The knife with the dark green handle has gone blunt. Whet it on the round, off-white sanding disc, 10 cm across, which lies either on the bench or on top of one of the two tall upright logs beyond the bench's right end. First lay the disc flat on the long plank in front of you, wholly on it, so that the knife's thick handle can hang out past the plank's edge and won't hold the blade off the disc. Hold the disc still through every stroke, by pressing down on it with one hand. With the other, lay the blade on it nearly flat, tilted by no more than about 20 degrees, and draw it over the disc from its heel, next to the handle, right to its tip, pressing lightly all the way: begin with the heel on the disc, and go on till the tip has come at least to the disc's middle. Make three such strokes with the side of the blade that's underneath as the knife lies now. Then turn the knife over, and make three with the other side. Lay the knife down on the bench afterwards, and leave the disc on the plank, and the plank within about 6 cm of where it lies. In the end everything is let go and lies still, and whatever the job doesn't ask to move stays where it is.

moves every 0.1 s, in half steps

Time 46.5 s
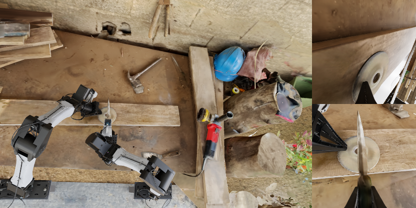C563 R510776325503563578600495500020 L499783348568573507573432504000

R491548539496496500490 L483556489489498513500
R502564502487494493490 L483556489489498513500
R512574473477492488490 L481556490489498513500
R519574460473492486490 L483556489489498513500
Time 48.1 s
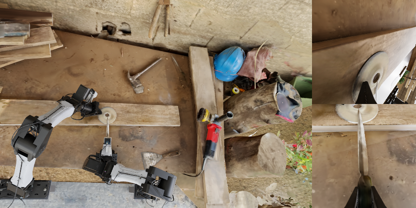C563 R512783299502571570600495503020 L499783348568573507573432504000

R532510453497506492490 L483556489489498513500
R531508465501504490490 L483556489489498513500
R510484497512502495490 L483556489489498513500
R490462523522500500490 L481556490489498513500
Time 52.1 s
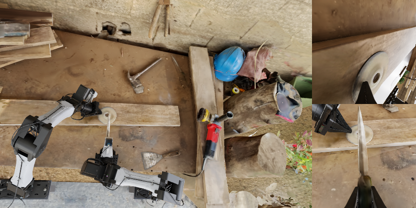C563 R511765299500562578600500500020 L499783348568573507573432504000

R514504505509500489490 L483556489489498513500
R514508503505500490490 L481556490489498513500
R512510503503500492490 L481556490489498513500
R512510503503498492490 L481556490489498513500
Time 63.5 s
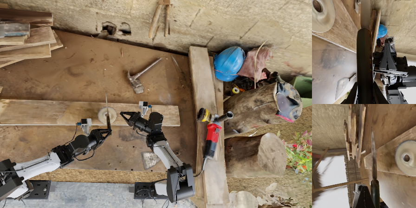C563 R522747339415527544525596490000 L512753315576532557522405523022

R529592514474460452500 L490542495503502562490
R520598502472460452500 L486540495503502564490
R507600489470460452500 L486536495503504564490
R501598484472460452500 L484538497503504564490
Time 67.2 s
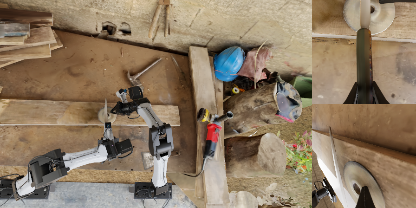C563 R511783350430571497570570514000 L509780312491585552599501516022

R534560473480504480500
R534560473480504480500
R534560473480504480500
R534560473480504480500
R534560473480504480500 L504504498498502498490
R534560473480504480500 L504510496494502497490
R534560473480504480500 L504518498496502496490
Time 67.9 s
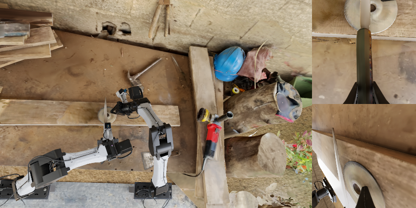C563 R511783350430571497570570514000 L509781311490585551599502515022

R534560473480504480500 L504526500496502494490
R534560473480504480500 L503532490490500497490
R534560473480504480500 L500536482486500497490
R534560473480504480500 L497520468484498497490
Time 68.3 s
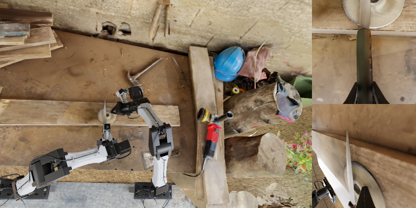C563 R511783350429571497570570514000 L508785311490586550599504514022

R534560473480504480500 L492506454482494498490
R534560473480504480500 L495498436482494496490
R534560473480504480500 L495490422481492494490
R534560473480504480500 L498490406481494494490
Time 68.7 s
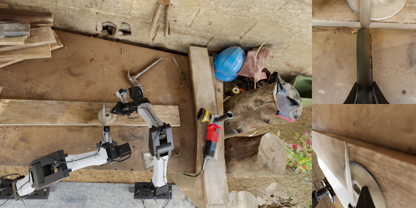C563 R511783350429571497570570514000 L508785306489587548599504516022

R534560473480504480500 L502488402481494492490
R534560473480504480500 L504486405483494491490
R534560473480504480500 L504486407483492489490
R534560473480504480500 L502484409485492491490
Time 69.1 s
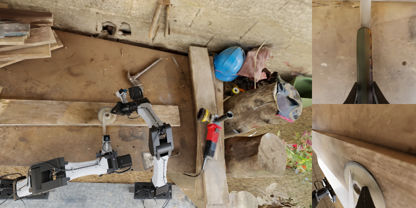C563 R511783350429571497570570514000 L509785295489588545599504515022

R534560473480504480500 L502484409485492491490
R534560473480504480500 L503482417485492491490
R534560473480504480500 L504480423487494491490
R534560473480504480500 L501480440489494491490
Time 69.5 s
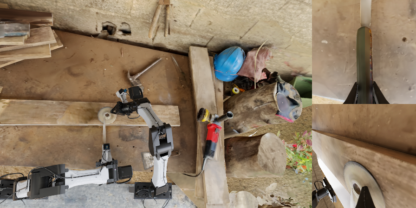C563 R511783350429571497570570514000 L510785283490590543599504515022

R534560473480504480500 L500480452491494493490
R534560473480504480500 L505470484501498490490
R534560473480504480500 L511458509509502487490
R534560473480504480500 L515446541509504485490
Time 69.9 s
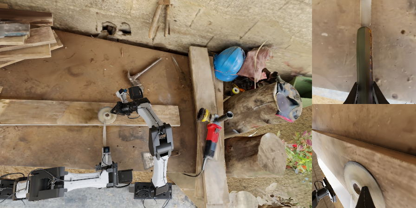C563 R511783350429571497570570514000 L511784280492589544599502514022

R534560473480504480500 L519436565509504483490
R534560473480504480500 L519432583505504484490
R534560473480504480500 L520438571505504486490
R534560473480504480500 L520454571503506488490
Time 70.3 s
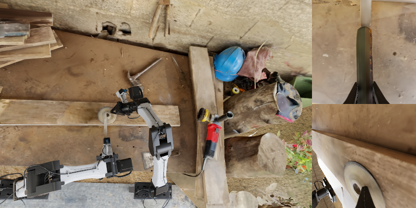C563 R511783350429571497570570514000 L511780292494589545599500514022

R534560473480504480500 L518470571501506490490
R534560473480504480500 L516482575499506492490
R534560473480504480500 L513490587499502490490
R534560473480504480500 L515500587499502490490
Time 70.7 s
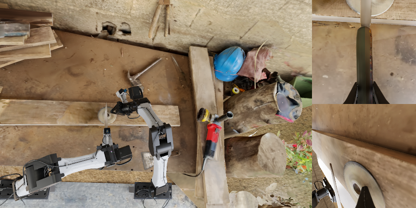C563 R511783350429571497570570514000 L510778302494588546599499514022

R534560473480504480500 L517508577499502492490
R534560473480504480500 L515518557497502492490
R534560473480504480500 L513524537497500492490
R534560473480504480500 L508526501489500493490
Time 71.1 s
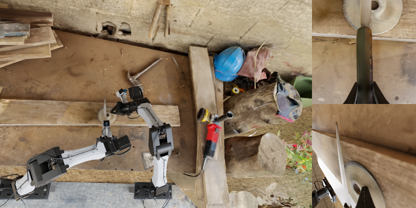C563 R511783350429571497570570514000 L508783313493588547599500516022

R534560473480504480500 L502530474484500497490
R534560473480504480500 L496520450480498500490
R534560473480504480500 L493508436480498500490
R534560473480504480500 L494500426484496497490
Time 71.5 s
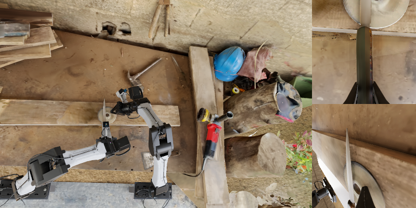C563 R511783350429571497570570514000 L507784311492589544599501516022

R534562473480504480500 L497494416484496495490
R534560473480504480500 L500490408483494493490
R534562473480504480500 L504488407485494491490
R534560471480504480500 L506486409487492491490
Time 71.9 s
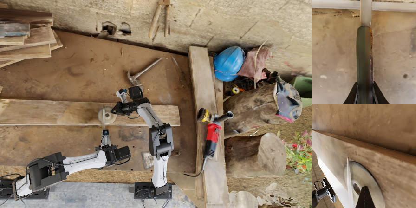C563 R511783350429571497570570514000 L508785299491590542599503515022

R534560471480504480500 L506484409487492491490
R534562471480504480500 L507482411487492491490
R534560471480504480500 L505482413489492491490
R534560471480504480500 L503480419489492491490
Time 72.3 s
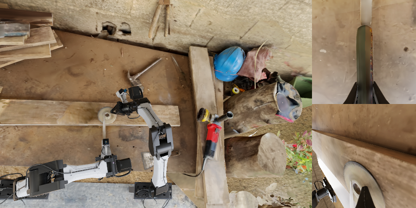C563 R511783350429571497570570514000 L509785287491591540599503515022

R534562471480504480500 L504480425491494491490
R534562471480504480500 L501478442493494493490
R534562471480504480500 L498476456495494492490
R534560471480504480500 L505462488505498492490
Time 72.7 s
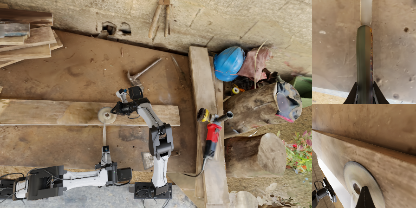C563 R511783350429571497570570514000 L510785280492592539599502515022

R534562471480504480500 L511446513513502491490
R534562471480504480500 L516438545513502487490
R534562471478504480500 L520432569509504485490
R534562471480504480500 L525428584504506482490
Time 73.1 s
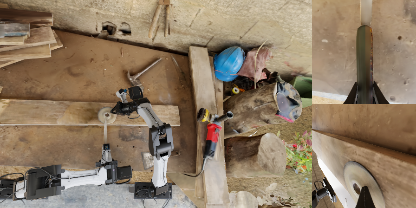C563 R511783350429571497570570514000 L510782285494590543599501513022

R534560471480504480500 L526436570504504482490
R534560471480504480500 L522454566503506486490
R534560471480504480500 L518474569501506490490
R534560471480504480500 L517484577499506492490
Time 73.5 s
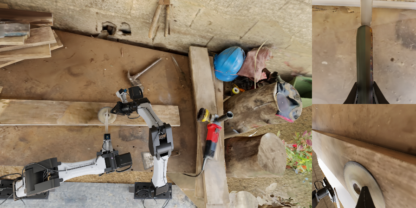C563 R511783350429571497570570514000 L510779296496590544599499513022

R534562471480504480500 L514492589499502492490
R534560471480504480500 L513502587499502492490
R534560471480504480500 L517508577499502490490
R534560471480504480500 L515516555497502490490
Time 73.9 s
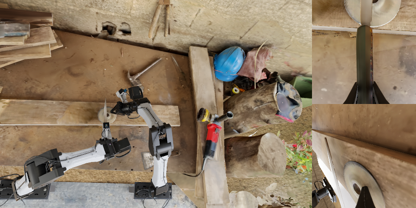C563 R511783350429571497570570514000 L508781310494589545599499515022

R534562471480504480500 L517522539497500490490
R534562471480504480500 L512524503489500493490
R534562471480504480500 L506528477484500497490
R534560471480504480500 L498514452480498498490
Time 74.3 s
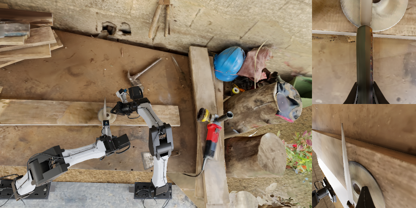C563 R511783350429571497570570514000 L508784312493590542599500515022

R534562471480504480500 L492502434480498500490
R534560471480504480500 L494496426484496497490
R534562471480504480500 L497492416486494495490
R534562471480504480500 L502488409485494493490
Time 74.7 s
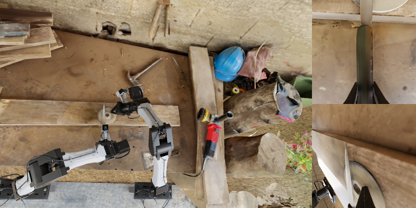C563 R511783350429571497570570514000 L507786305491591540599503515022

R534562471480504480500 L507484411487494491490
R534562471480506480500 L507482411489492489490
R534562471480504480500 L507480411489492489490
R534560471480504478500 L507480413489492489490
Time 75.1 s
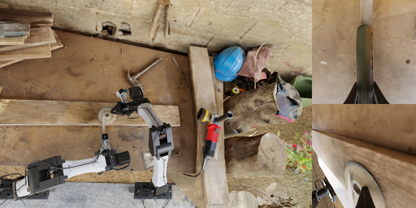C563 R511783350429570497570571514000 L508786292492592538599503515022

R534560471480504478500 L509478415489492491490
R534560473480506478500 L507478421491492491490
R534560473480504478500 L506478427491492491490
R534560473480504478500 L503476444495494490490
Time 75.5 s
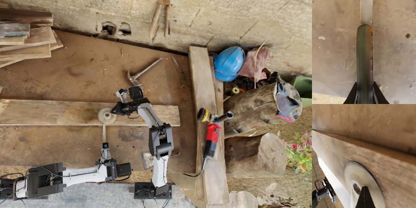C563 R511783350429570497570571514000 L510786282493593537599502515022

R534560473480504478500 L501474460497494492490
R534560475480504478500 L505456484505494492490
R534560475480504478500 L510436501513496489490
R534560475480504478500 L507406515513498489490
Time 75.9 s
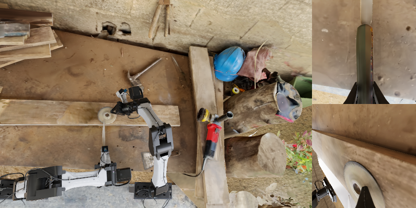C563 R511783350429570497570571514000 L509784279492592539599502515022

R534560475480504478500 L508378523507500489490
R534560475480504478500 L508384525516500497490
R534560475482504477500 L504404526525500508490
R534560475482504477500 L494442519521500512490
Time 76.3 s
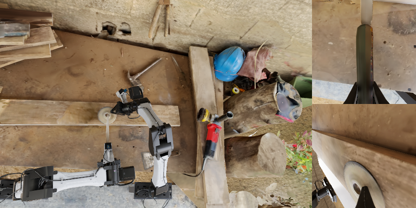C563 R511783350429570497570571514000 L513769283496588546599497515022

R534560475482504477500 L487468511513500513490
R534560473480504478500 L488488501507500509490
R534560473480504478500 L492490497
R534560475482504477500 L500488496
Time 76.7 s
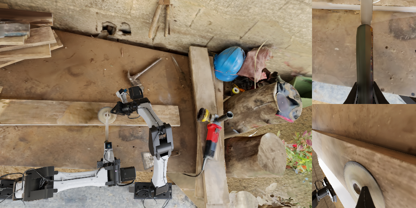C563 R511783350429570497570571514000 L511768284491586550599502514022

R534560475482504477500 L500490496
R534560475482504477500 L502490496
R534560473480504478500 L502492498
R534560473482504477500 L502496500
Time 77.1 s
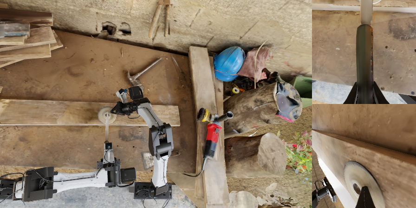C563 R511783350429570497570571514000 L511767284491586550599502514022

R534560475482504477500
R534560475482504477500
R534560473480504478500
R532550473480504478500 L500480500502500500490
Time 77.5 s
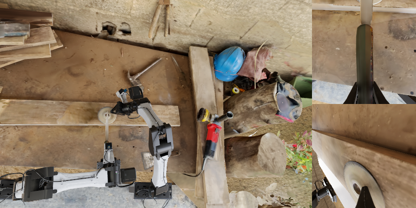C563 R511783350429570497570571514000 L511767284491586551599502514022

R530542473482504477500 L500462500506500499490
R528520474482504477500 L496444504510506501490
R524500474482506477500 L491438507512514503490
R532476475482506479500 L477466512508528505490
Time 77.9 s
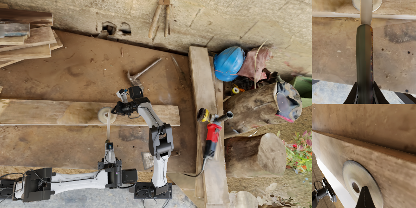C563 R513783350432573496572568512000 L512761284492584554599502512022

R538450479483504483500 L471484516506540505490
R551428484487504487540 L471500518502546504490
R559410489492502495540 L484510521502548500490
R564404493496502498540 L496514524500542496490
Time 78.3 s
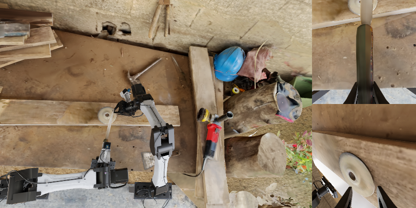C563 R519779349437577492577563506043 L505762286498583556599507492022

R565392490498500500521 L500516524500542496490
R561384489500498502513 L504516520498544494490
R557382485 L503516516496544494490
R559384481 L503516514495544492490
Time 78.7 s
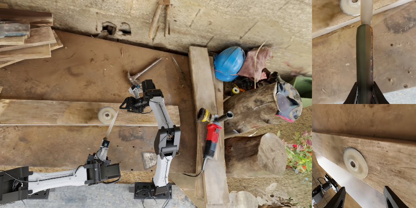C563 R529769352438578494578563505059 L502767289505583555596511475022

R560386479 L507514513495544490490
R556390477 L507514511495544490490
R548402474496496502500 L507514513493550493490
R539420469492496503500 L505514516493554493490
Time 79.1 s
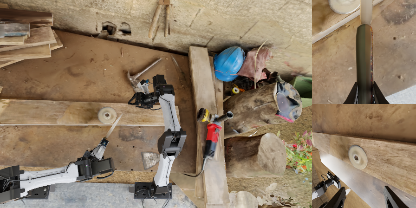C563 R538755355437578497578562508059 L498771291512585551590512457022

R523446466488496503500 L503512516490560495490
R511470467488496503500 L505506516488562495490
R503486470486498503500 L507502513486564495490
R500490476488498503500 L507500509486566495490
